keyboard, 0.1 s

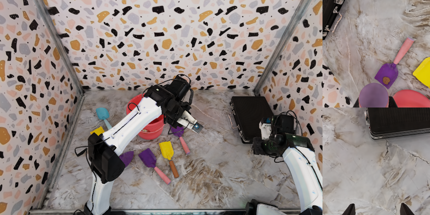R 427 714 381, 11 91 41, 99 -6 -13, 49. L 100 626 460, 46 86 21, -60 48 -65, 22. Camera 876, 0 76 65, 100 0 0

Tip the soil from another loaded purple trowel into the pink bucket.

L> d8 f3 s8 i1 e2 j2 x10
